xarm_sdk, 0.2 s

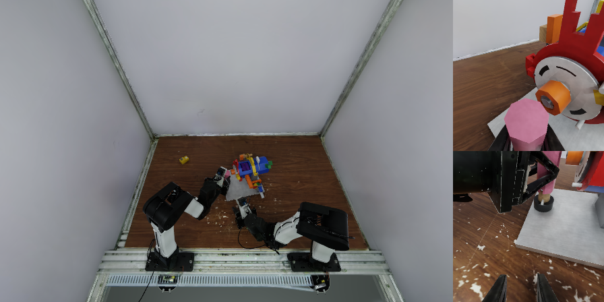R 222 14 54, 78 48 -40, 50 -86 -5, 32. L 375 69 92, 85 -46 -25, -48 -87 -4, 33. Camera -130 49 910, 64 2 -77, 0 -100 -2
right.set_servo_cartesian([222.1, 13.7, 53.9, -173.4, -66.4, 24.0])
right.set_gripper_position(284)
left.set_servo_cartesian([375.2, 69.2, 91.5, -170.5, -75.5, -38.1])
left.set_gripper_position(296)

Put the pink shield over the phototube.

right.set_servo_cartesian([222.1, 13.8, 54.0, -173.3, -66.4, 23.9])
right.set_gripper_position(277)
left.set_servo_cartesian([376.2, 71.3, 81.3, -171.9, -75.6, -36.2])
left.set_gripper_position(159)
